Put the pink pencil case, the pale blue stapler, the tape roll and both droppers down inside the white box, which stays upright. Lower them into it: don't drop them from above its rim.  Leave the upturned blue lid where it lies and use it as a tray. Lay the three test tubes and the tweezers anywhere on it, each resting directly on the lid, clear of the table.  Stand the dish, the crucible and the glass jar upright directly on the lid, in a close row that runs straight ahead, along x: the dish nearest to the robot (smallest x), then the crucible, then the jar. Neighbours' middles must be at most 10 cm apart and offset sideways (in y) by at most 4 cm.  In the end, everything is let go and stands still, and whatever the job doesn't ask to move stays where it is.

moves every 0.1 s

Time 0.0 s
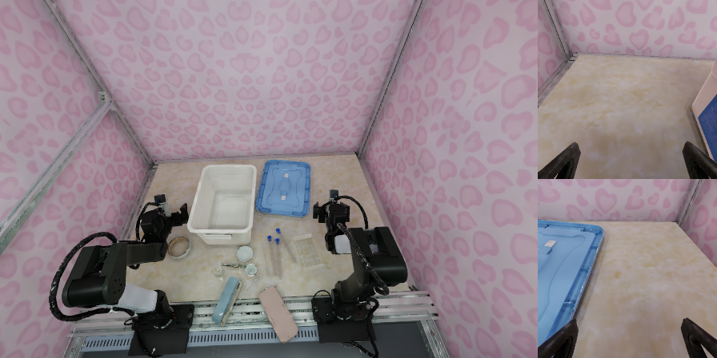C550 R560703381511539591599494491095 L396696378495534594600496507095

R491499494498499499478
R483498487495497498478
R468494475492495497487
R460491465489496495500
R449494456485493495500
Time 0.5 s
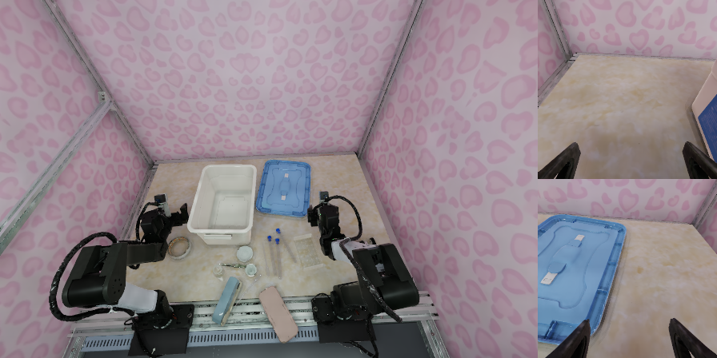C550 R546698374502543590600491502072 L396696378495534594600496507095

R445502451481492494500
R444505449479490494500
R443501450480489494500
R443498450482487494500
R443497449483486494500
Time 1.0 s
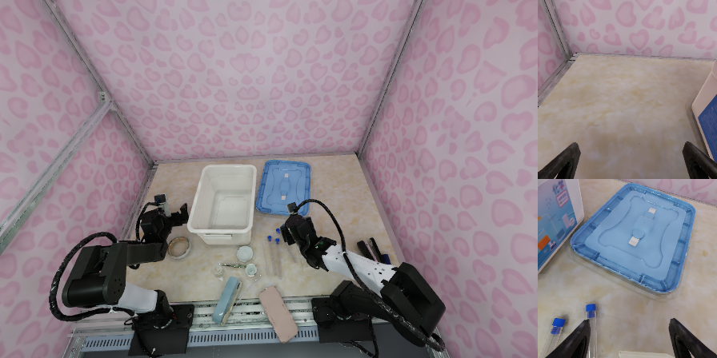C550 R516697353482562577594489532072 L396696378495534594600496507095

R443496450484485495500
R442497451485484495500
R441498451486483494500
R439498451487481495500
R435497452488479496500
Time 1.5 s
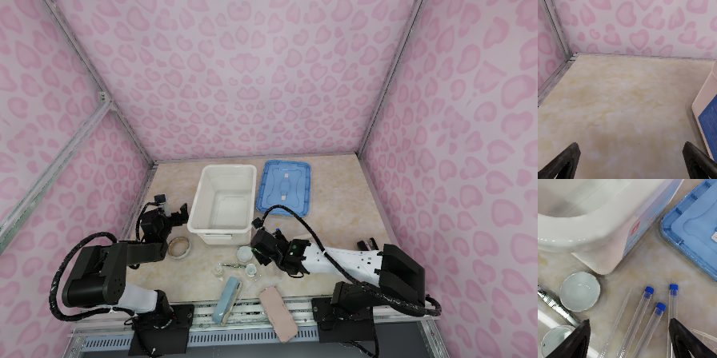C550 R491695334467574559581491558072 L396696378495534594600496507095

R433497453489477497500
R430496457490476498500
R428495459491474499500
R433492471493475499500
R439490480495476500500
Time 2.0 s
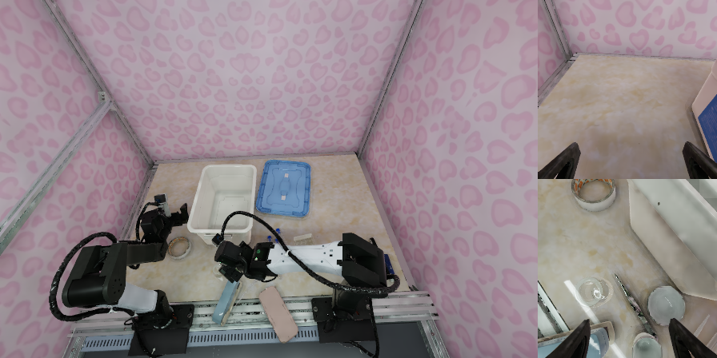C550 R460695317452581534557499582072 L396696378495534594600496507095

R455490491498483500500
R468491498499488500500
R484494500500493499500
R492496500500496498500
R498497499501497498500
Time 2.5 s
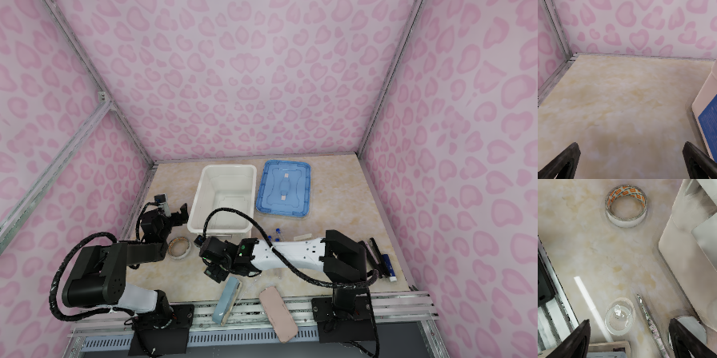C550 R449693316448581527547501588072 L396696378495534594600496507095

R498497500
R499497500
R498497500
R498497500
R499498501
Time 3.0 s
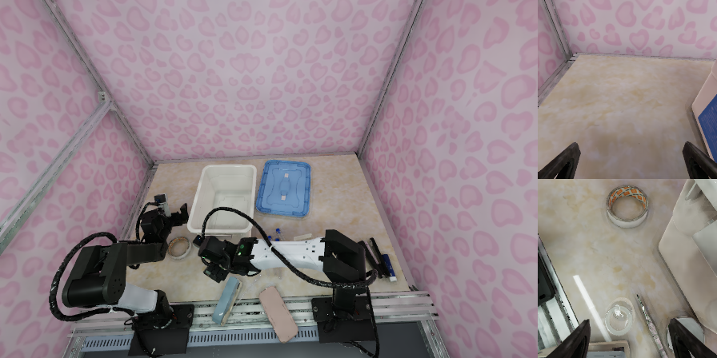C550 R449692316448581527546500589072 L396696378495534594600496507095

hold
hold
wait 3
R499508499
R499516498
R498526497
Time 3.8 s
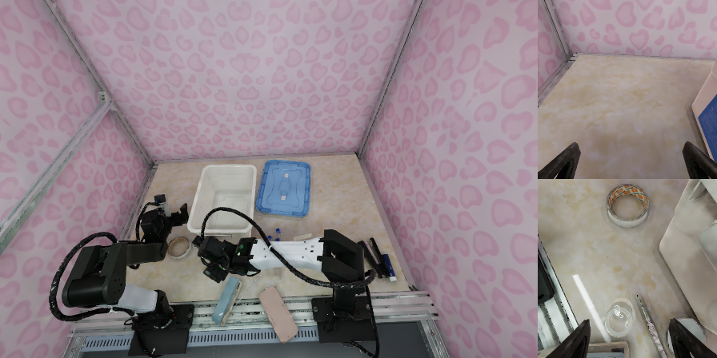C550 R449693316449582526546500589072 L396696378495534594600496507095

R499534495
R499537494
R497534493
R495528494500501503500
R495523496501502504500
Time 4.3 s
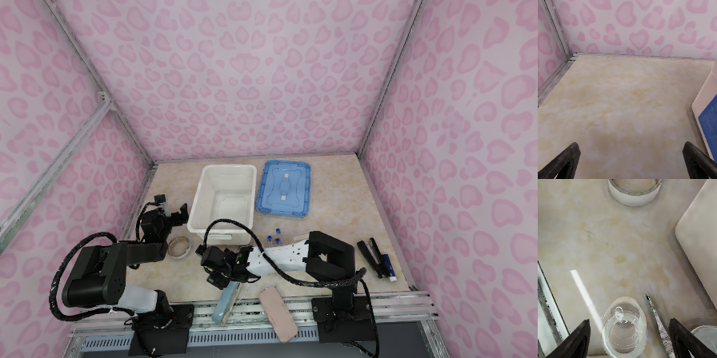C550 R449706314451583525544499590072 L396696378495534594600496507095

R497518498501502503500
R499514499501502503500
R500510500501502502500
R501508500500502502500
R502507500
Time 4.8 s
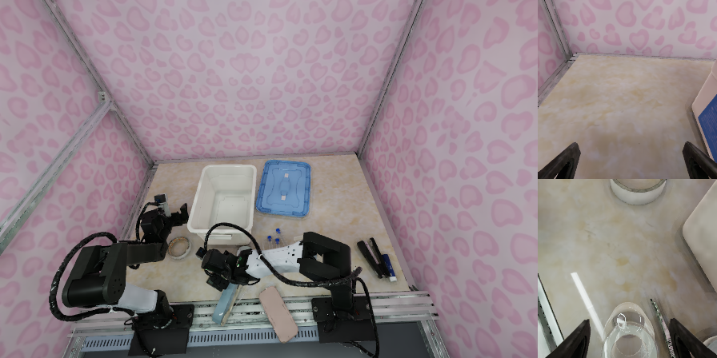C550 R447710314449582525544500590072 L396696378495534594600496507095

R503507499
R504507499
R504507499
R505507499
R504506499
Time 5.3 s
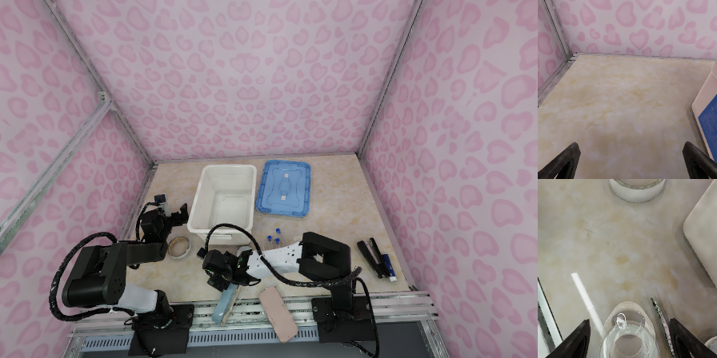C550 R448711313448582525545500589072 L396696378495534594600496507095

R502503500
hold
hold
hold
hold
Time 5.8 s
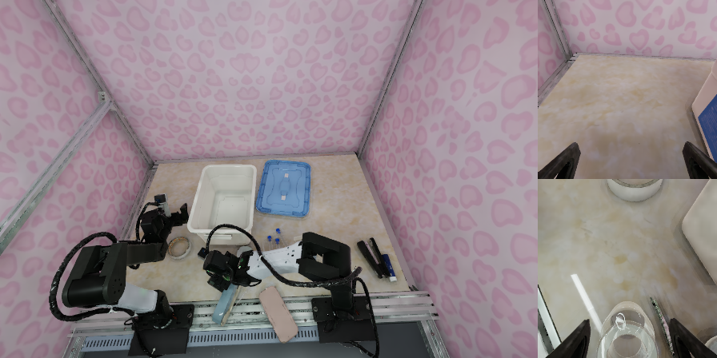C550 R448711314448581526546501589072 L396696378495534594600496507095

hold
R500500499500500499461
R500500500500500500461
R500500500500500500480
R500500500500500500491
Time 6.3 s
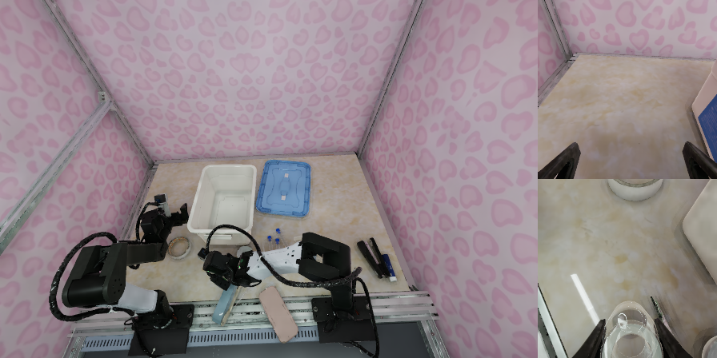C550 R448711313448581526546500589044 L396696378495534594600496507095

R501500500500500500490
R501500500500500500490
R501490500 L499501498497499495478
R501479500 L497502496494499489478
R502457503502504501490 L495502492487496477466
R503435506503507503490 L494498490483493467477
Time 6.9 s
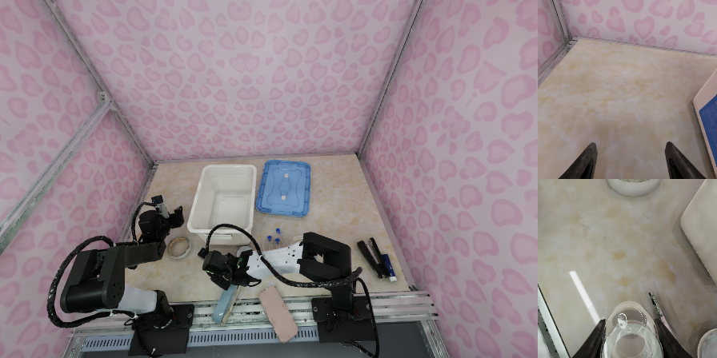C550 R449709313451583527547499588044 L394698375496542591598485512058

R511421506504511507490 L491498487477486461471
R522418505504513509490 L490507480471481458482
R546440504502515507490 L492518470463472458491
R563461504500515504490 L496523463458465459500
R575484513498514502490 L504522456455458464500
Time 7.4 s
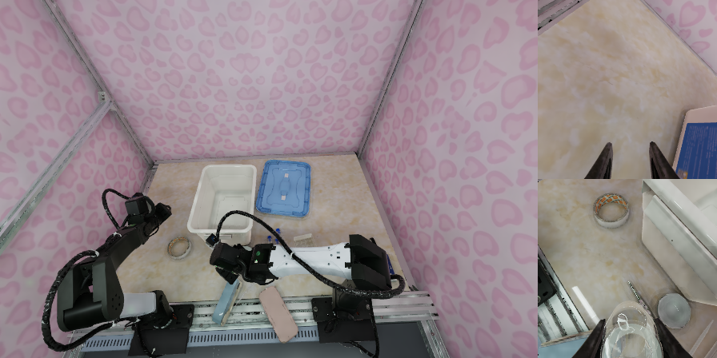C550 R461687314448577536558502581044 L389696372497569572573452549035

R579498521496513500490 L508522452453452469500
R573503536496513500490 L518527447451449476500
R566504542496511502490 L522528443451446481500
R553503551497510503490 L522527443456449489500
R544503557497508503490 L520524445461453495500
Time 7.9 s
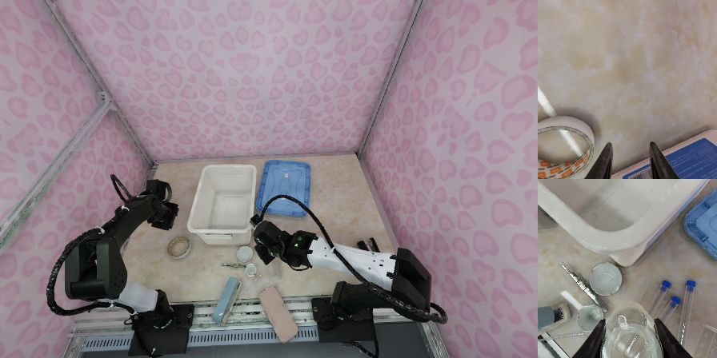C550 R491690332459580543576505564044 L398703362494596527520475595035

R530501566498509503490 L515521451468466499500
R520500572500509503490 L512517459474477501500
R509497578501509503490 L505509469482486502500
R503487586504509505490 L501502477487492502500
R500482591506510506490 L498499482491495502500
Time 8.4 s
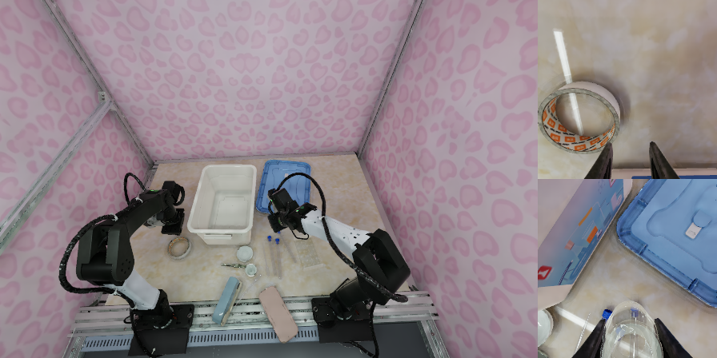C550 R503697362472584546589505545044 L403708354492600505497494600035

R500483591506511505490 L497498485492497502500
R500487589505511503490 L497499485493498502500
R501489588505512502490 L498499486493499502500
R502491587505513501490 L498500487493499502500
R505494585504514499490 L499500490495500501500
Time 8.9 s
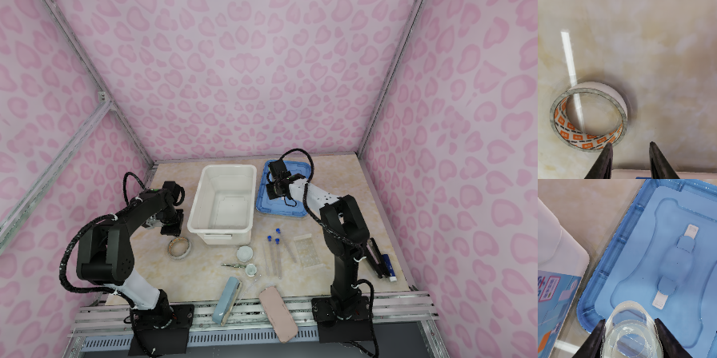C550 R501698398479582553595505530044 L403708352490600501495499600035

R504497578503514497490 L500501493496500501500
R503498571502513496490 L500500495
R502499553501511496490 L500500498
R502499539500509497490
R504498523499506497490
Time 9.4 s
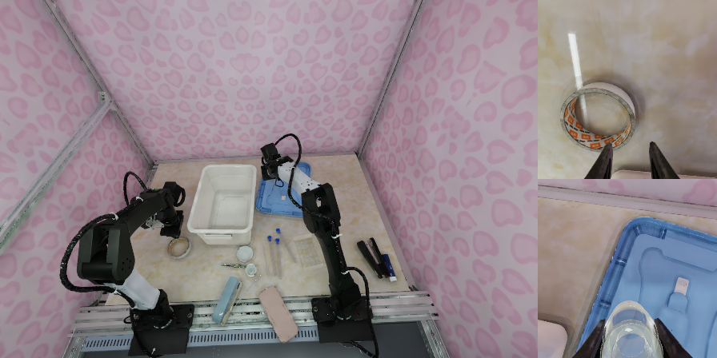C550 R498701423489581557598501518044 L403708350489599498495502600035

R504496516499504498490
R506494508
R506492504
R507492503
R506491504
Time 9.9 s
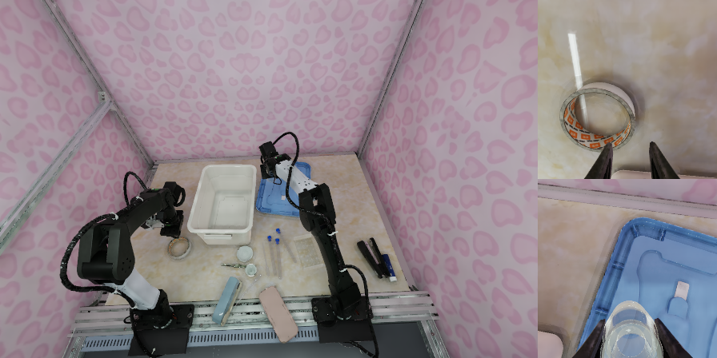C550 R498702425491583555599499516044 L403708350489599498495502600035

R505490505
R505491505
R504493504
R502497502
hold
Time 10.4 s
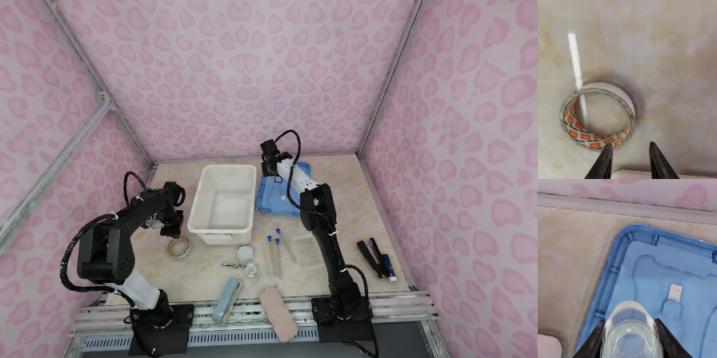C550 R499700426492582557599500515044 L403708350489599498495502600035

hold
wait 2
R499505501 L499506501501498500500
R499509501 L498512501501496500500
R499515503 L496520500500492500500
R499521504 L494526496499488500500
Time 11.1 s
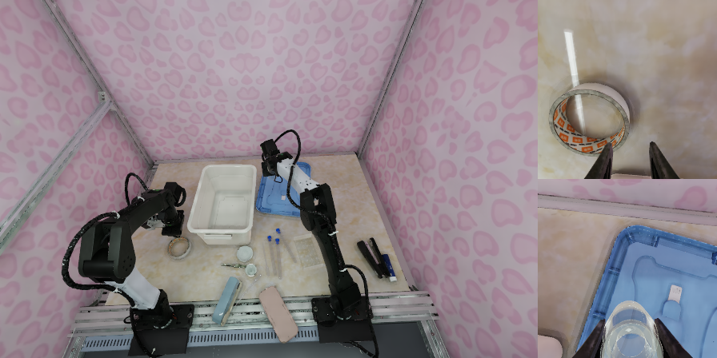C550 R499700427492582557599500515044 L403710352490599499492500600035

R499525504 L493527495499487500500
R500527503 L492525496500486500500
R500523503 L495519497500490500500
R501518503 L497516497500493499500
R501513502 L498511496500496499500
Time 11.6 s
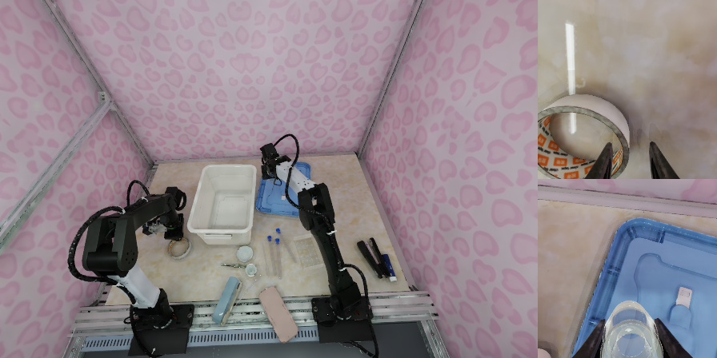C550 R499706427492582556599500515044 L401717352490599498481500598035

R501511501 L499509495499497499500
R501510501 L499507494
R501509500 L500506493
R501509500 L500505493
R501509500 L500505493
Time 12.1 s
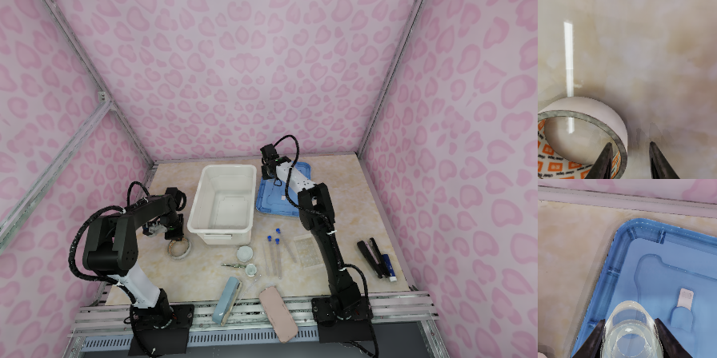C550 R499707428492582557599500515044 L400718352490599498480500598035

R501508500 L500505493
R501505500 L500503495
R500503500 L501502497
hold
hold
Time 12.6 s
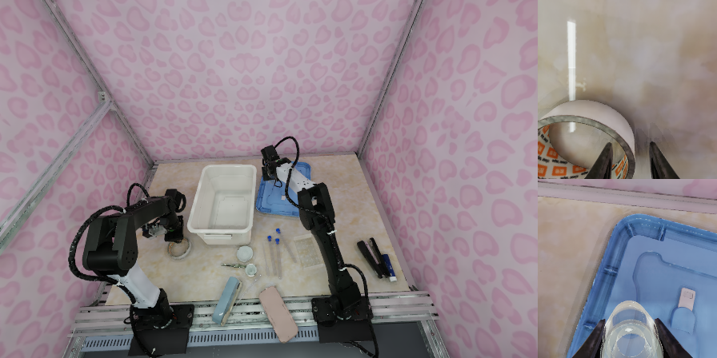C550 R499709428492582557599500515044 L400719351490599497479501598035

hold
hold
R499499500500500500514 L500500500500500500466
R499499499500500500514 L500500500500500501466
R500499499500500500511 L500500500500500501486
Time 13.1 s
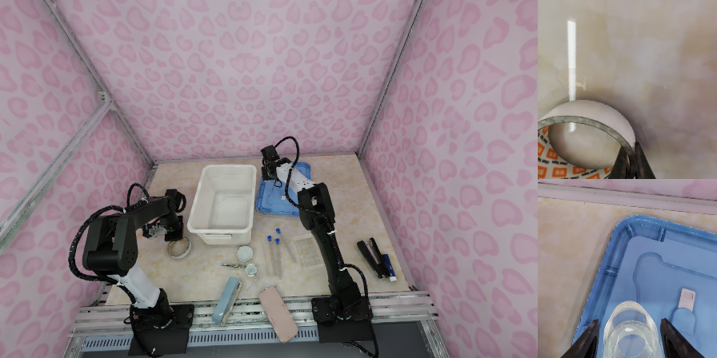C550 R499709428492582557599500515057 L400719350491599497478501598008

R500500499 L500500500500500501493
L500499500500500501493
L499500500500500501493
R500489498 L499489500
R500478497 L499477500
R500456495 L498454502500510498493
R499433495 L497433506501520496493
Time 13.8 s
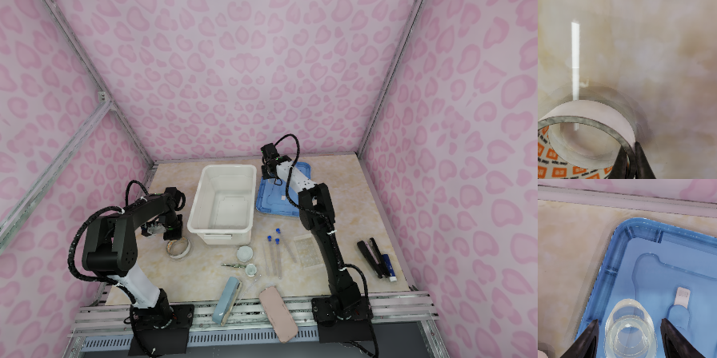C550 R499703428492582557599500514057 L400714351491599496481503598008

R500419486500497500512 L500415510503536495493
R503418473498494499512 L502409508501547495493
R505443449493488496507 L510410506499558497493
R504455432491483494500 L516413505498565499493
R501466420493479495500 L530424504499567502493
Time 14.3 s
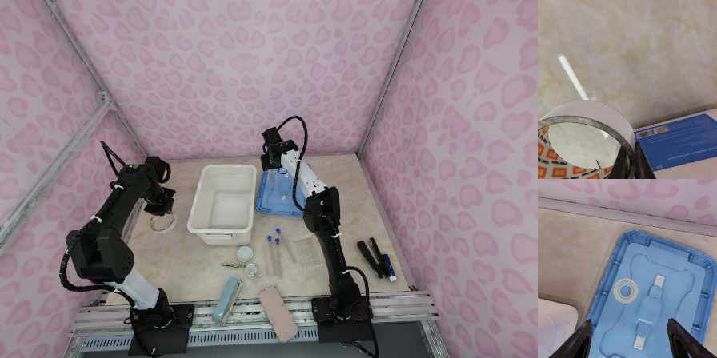C550 R502682420490583555598499520069 L400682361494599508530494595008

R495470419498477497500 L543437504499567504493
R492483418500475498500 L560459504500564506493
R488491422502473500500 L568471507503559508493
R487499423504473501500 L574483509505554509493
R487502423505473502500 L575488515509551510493
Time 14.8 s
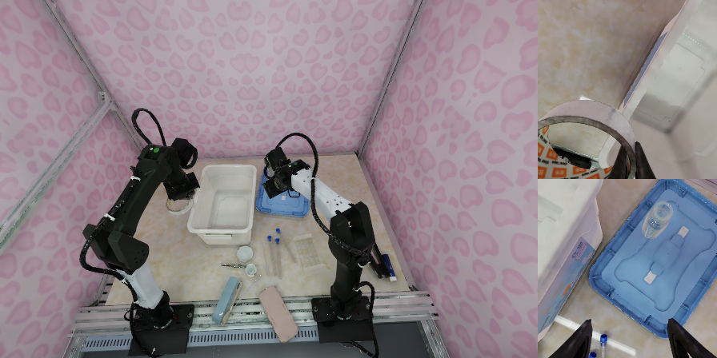C550 R503682382481588542587495550069 L429665365497599515592496539008

R485503424505474502500 L566493517511543509493
R484503426506475503500 L558496518512536507493
R481506427505476503500 L544495519512526503493
R481510426504478502500 L535493519512519501493
R474513428503479502500 L521491516511511499493
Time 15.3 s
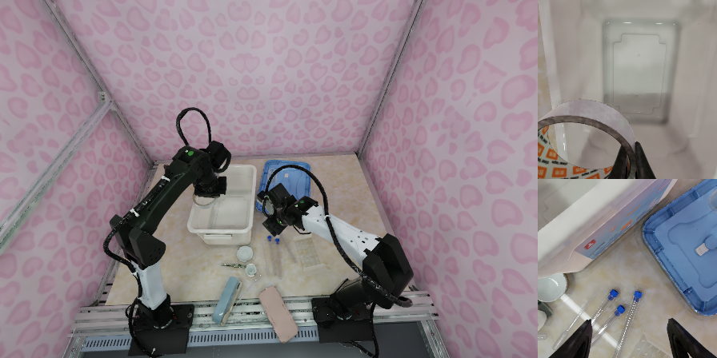C550 R499689349468588536567494574069 L449668368498598521600502500008

R469515430502481501500 L512489514509506499493
R464520433499482501500 L507488512508504498493
R462524436497484500500 L505488510507503498493
R464525448494487499500 L505489510507502498493
R466527457492490498500 L505489509507502498493
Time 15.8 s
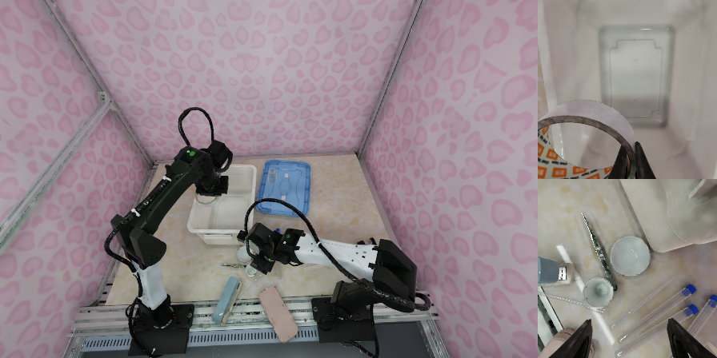C550 R486698322461589523544495590069 L450667369499597524600502497008

R473524473492494497500 L504489508506502498493
R479518482494496497500 L503491505505501499493
R485505490496498500500 L502493503503501499493
R488496495498499502500 L501496500
R491491498499499503500 L500497500
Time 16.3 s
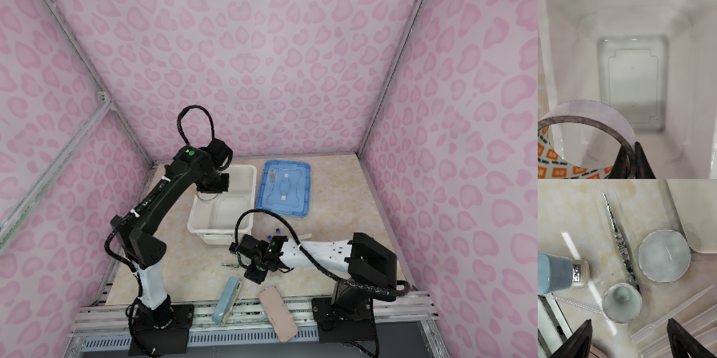C550 R481707316467593516538498592069 L451665371500596528600501496008

R492492498 L500498499
R493493497 L500498499
R494493497 L500498499
R495494497 L500498499
R498497497 L500498499
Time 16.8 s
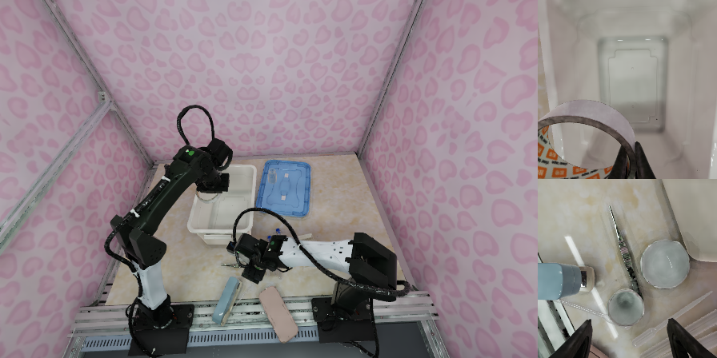C550 R479705315464592515538499593069 L451665372500596529600501496008

R501500498 L499498499
R503501498
R503501499
R502501499
hold
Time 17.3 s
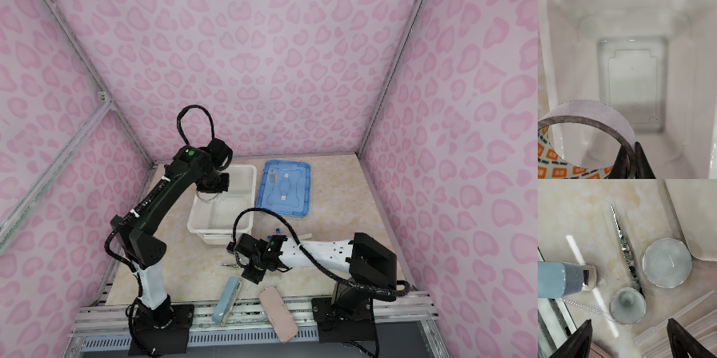C550 R479705315464592515537500593069 L451665372500596529600501496008

hold
hold
hold
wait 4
R499505501 L506510495498499501493
R498511501 L513520490496499501493
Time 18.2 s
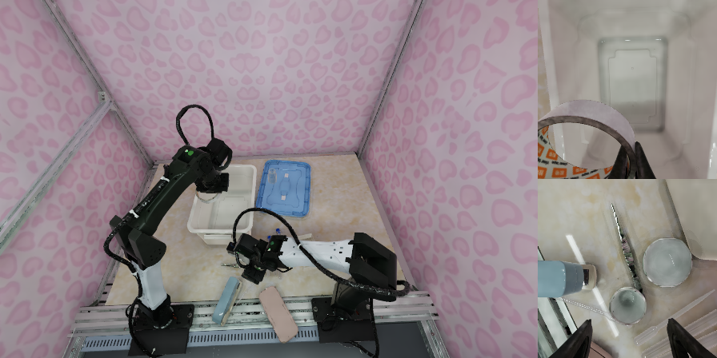C550 R479705315465592514537500593069 L452665371501596529600501496008

R496517501 L515543481491499501493
R494523501 L514563475488499500493
R495525501 L506575476488498499493
R496524501 L502576480490498497493
R497519501 L501569487494498496493
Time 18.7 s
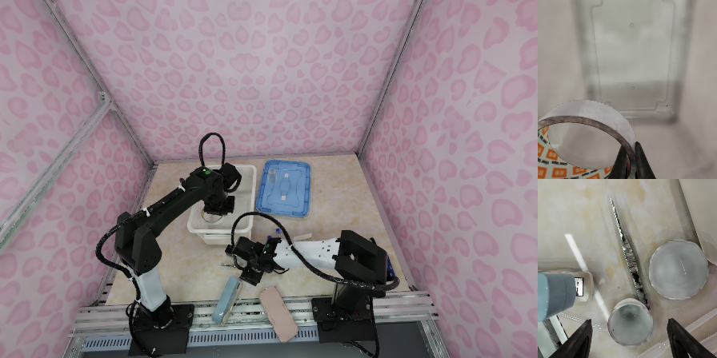C550 R477711315465593514537500593069 L452690359496599511600504495008

R499515501 L502564492496499495493
R501512500 L503559497499499496493
R502510500 L503557501500499497493
R503509500 L502549504501499497493
R503509500 L502545505
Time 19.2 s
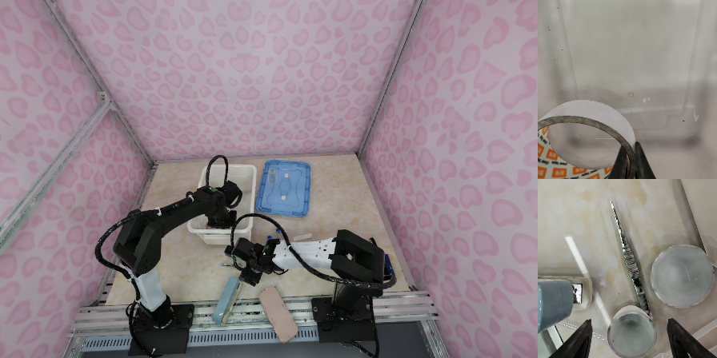C550 R475713315464592514537500593069 L452708356499600509600501495008

R504509499 L501537503
R505509499 L500532500
R504507499 L499524498497499501493
R502504500 L497521496496499502493
L496520494495499502493
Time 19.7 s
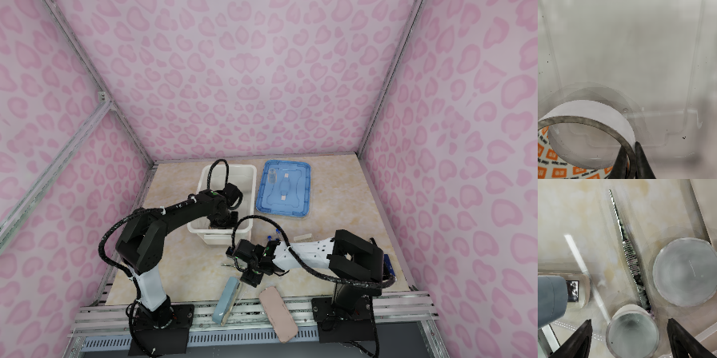C550 R476715315464592514537500593069 L453712359502599513600499495008

L495520492495499503493
L495520492495499503493
L495520492495499503493
L495517493495499503493
L497510495497499502493
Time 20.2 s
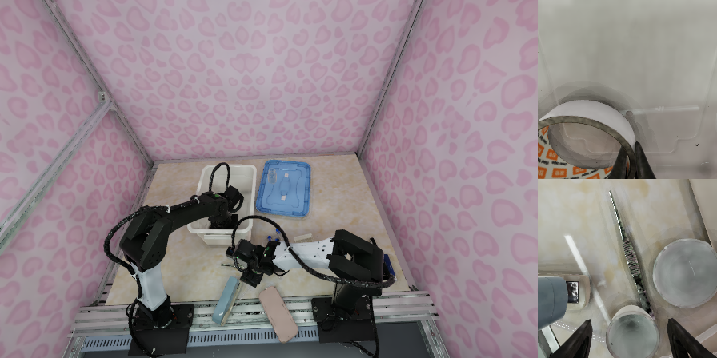C550 R476715315464592514537500593069 L452717357500600509600501495008

L499503498
hold
hold
hold
R501500500500500500463 L500500500500500500514
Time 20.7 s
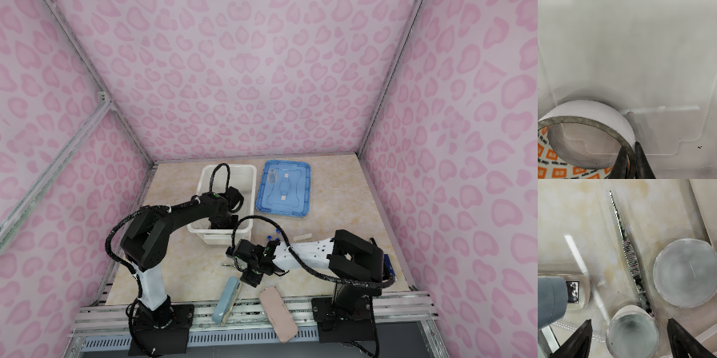C550 R476715315464592514537500593061 L452718357499600509600501496009

R501500500500500500463 L499500500500500500508
R500500500500500500480 L500500500500500500506
R500500500500501500490 L500500500
R500500500500500500490
R500500500500500500490
hold
R500489500 L500489497
R500479501 L500479494
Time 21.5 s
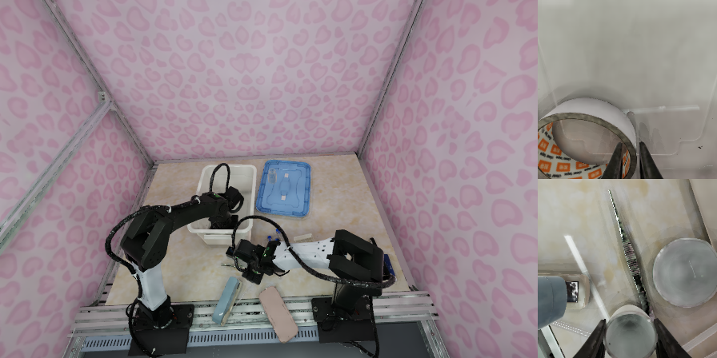C550 R477715315465592514537500593043 L452718357499600508600501496016

R504460503502501500490 L500460495499501499500
R507442506505502502490 L502440498499502498500
R515435517507505507490 L504421502501503496500
R526441526507508508490 L502414500500504497500
R539459542504513507490 L497413488500505499500
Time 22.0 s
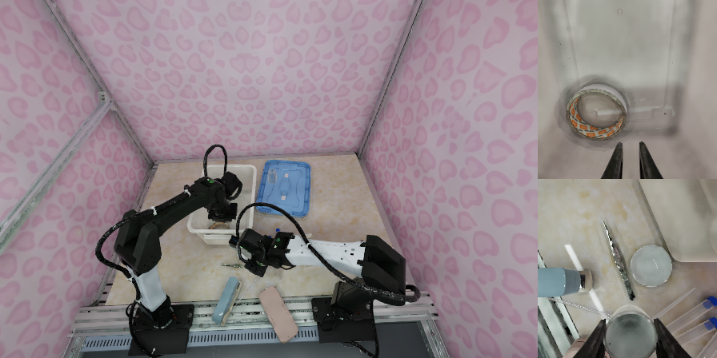C550 R480699318460590519541499591043 L455699359503599510600498495016

R545472554501517507490 L493414479500506500500
R544483563499520507490 L490422463501507501521
R540489564497520507490 L489427453502507502521
R531492569497521506490 L490447436504508502534
R521492576498522506490 L490464428506507502523
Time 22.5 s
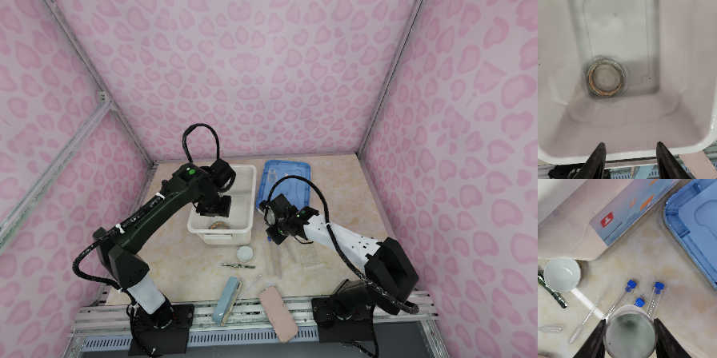C550 R500695347466589531573504569043 L454669346505599515599497486053

R510492582499523505490 L488488422507506502525
R506491585500525504490 L489505424508504501514
R502494587501526502490 L492521432509503500507
R502497588501526500490 L498529440510501497500
R502502583500526497490 L502535446511500495500
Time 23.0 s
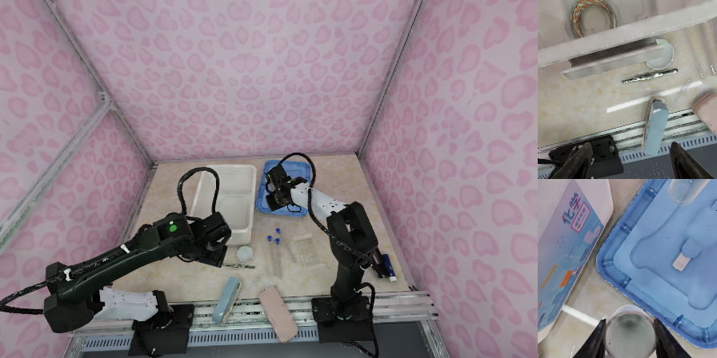C550 R501698381476590536590507542043 L451676311504598520596502472072

R503505578499525495490 L504537449511500494500
R503506566498522494490 L506537453511500493500
R504505555498519494490 L507536455510500492500
R506503541498515495490 L508531462508499492500
R507502532498513495490 L507526467506500493500
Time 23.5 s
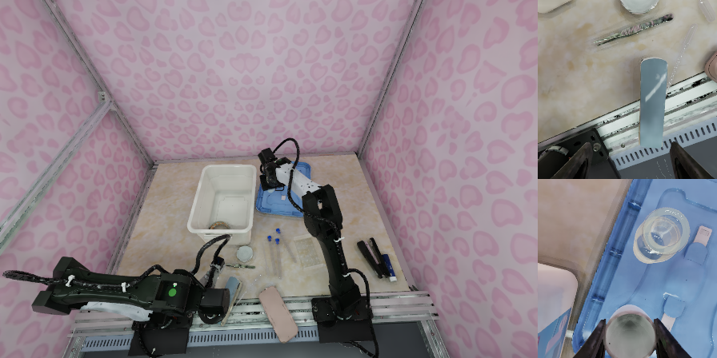C550 R497704407489592539598503521043 L450693288508596527592504460072

R508500521498509496490 L507518476505500494500
R507499515498506497490 L506514482504501496500
R508497506498504497490 L505508492503500497500
R508495504499503498490 L503503499503499498500
R508494502500503498490 L502499503503499498500
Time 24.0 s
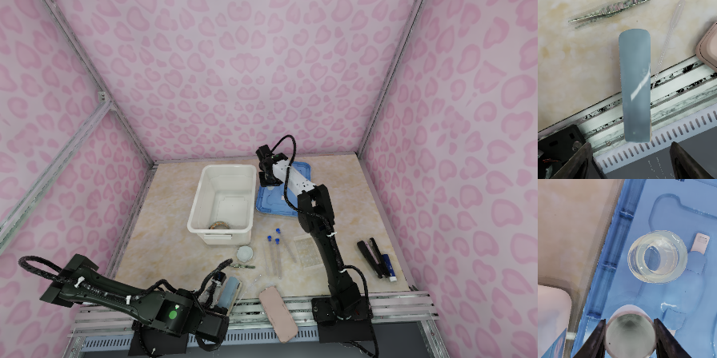C550 R497706411493593536599501516043 L452698281513595528591500459072

R507493503 L501499504503499499500
R507493504 L500499504503500500500
R506493505 L499499504503500500500
R505494505 L499499503
R504495504 L499499502
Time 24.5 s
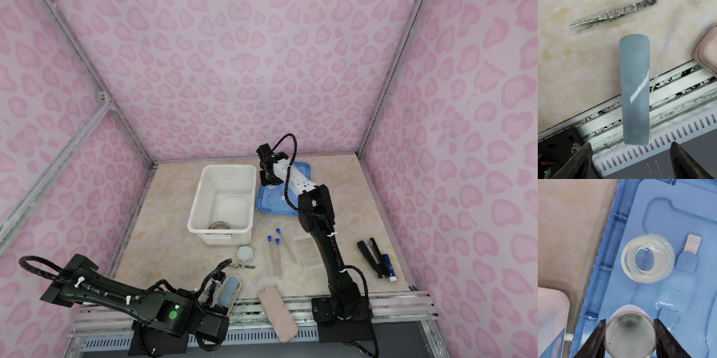C550 R498704411495593537599500514043 L453698282514594530591500459072

R502499501 L498500501
hold
R500502499
R499502499
R500502499
R499502499
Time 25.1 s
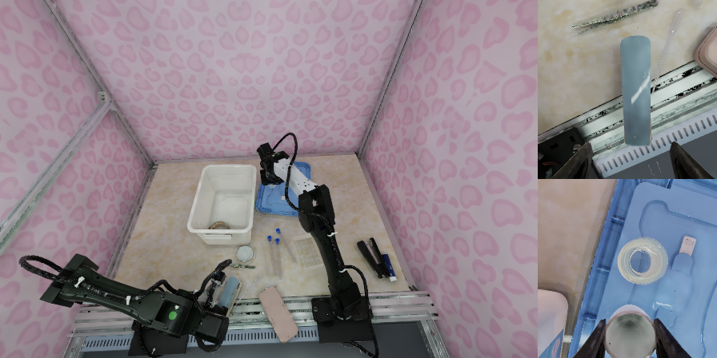C550 R499703412495592538599500514043 L453698282513594531591501459072

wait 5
R500507499 L502500501
R500513499 L503500501
R500519500 L505507503500499500500
R499518502 L508513504
R497513505503500502490 L510523505500498499500
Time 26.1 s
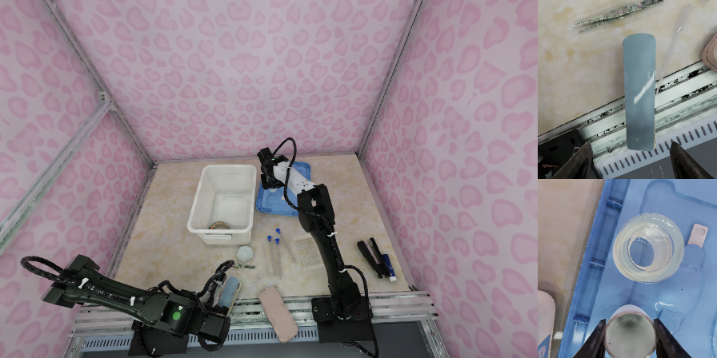C550 R500709410497594535599498514043 L452700283511594532592503460072

R497511506503500502490 L513529505
R497506506503500502490 L514532503499499497500
R497502506503500502490 L515532502499499495500
R498501504 L515528500499500494500
R499501503 L515524499499500494500
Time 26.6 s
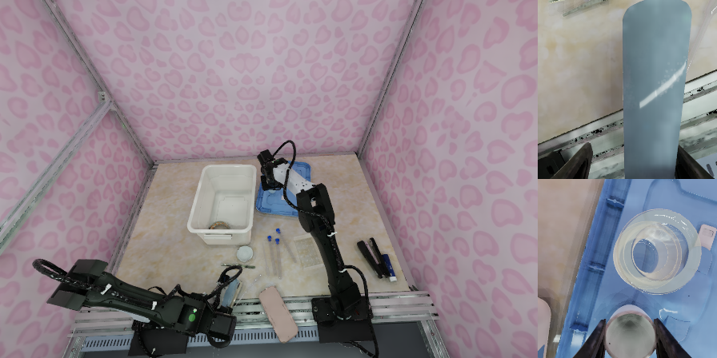C550 R499712411496593536599499514043 L452714285508594532592506462072

R499501502 L515517499499500494500
R499500502 L513513499499501495500
L511507500499500495500
L510504500499500496500
L508501501499500497500
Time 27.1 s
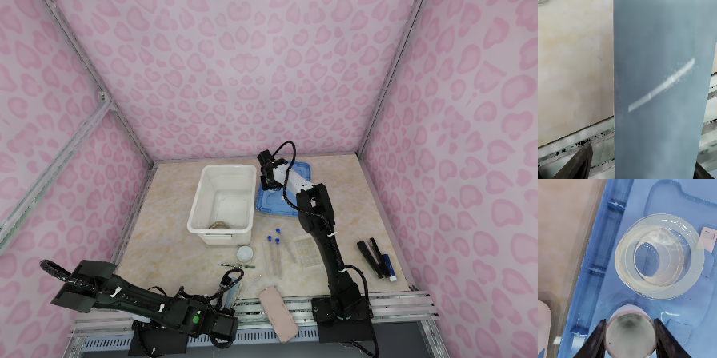C550 R499713412495593538599499514043 L454719284510594532593503462072

L507501501
L505500501
L504500501
L504500500
L503500500
